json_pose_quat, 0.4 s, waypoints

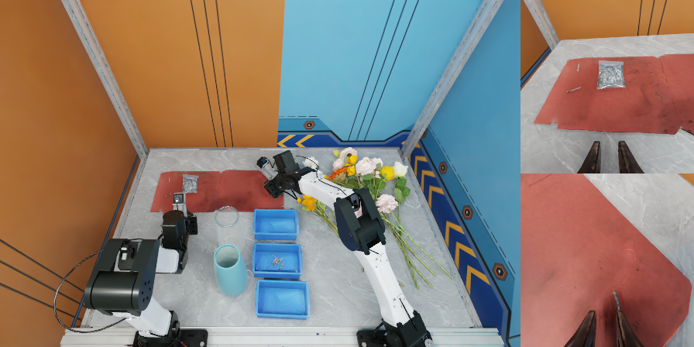R 532 30 29, 45 44 -78, 75 -66 6, 20. L 383 324 77, 90 14 -42, 12 -99 -9, 17. Camera -121 55 900, 63 1 -77, 0 -100 -1
{"right": {"position": [0.532, 0.030, 0.029], "rotation": [0.112, -0.855, -0.398, -0.315], "gripper": 0.020}, "left": {"position": [0.383, 0.324, 0.077], "rotation": [0.069, -0.842, -0.026, -0.534], "gripper": 0.017}}

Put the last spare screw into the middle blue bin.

{"right": {"position": [0.544, 0.029, 0.041], "rotation": [0.103, -0.851, -0.389, -0.337]}, "left": {"gripper": 0.018}}
